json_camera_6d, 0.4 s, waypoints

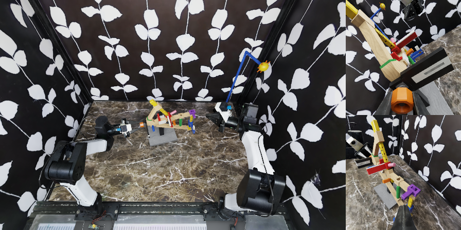R 175 6 769, -86 -25 45, 47 -75 47, 0. L -172 53 835, 97 -18 15, 19 98 0, 26. Camera 892, 1 -64 -77
{"right": {"position": [0.175, 0.006, 0.769], "rotation": [-0.216, -0.610, -0.762, 0.466, -0.751, 0.468], "gripper": 0.000}, "left": {"position": [-0.172, 0.053, 0.835], "rotation": [0.150, -0.033, -0.988, 0.185, 0.983, -0.004], "gripper": 0.026}}

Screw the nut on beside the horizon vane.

{"right": {"position": [0.175, 0.006, 0.769], "rotation": [-0.215, -0.610, -0.763, 0.465, -0.751, 0.469], "gripper": 0.000}, "left": {"position": [-0.170, 0.054, 0.834], "rotation": [0.262, 0.617, -0.742, 0.035, 0.763, 0.646], "gripper": 0.000}}
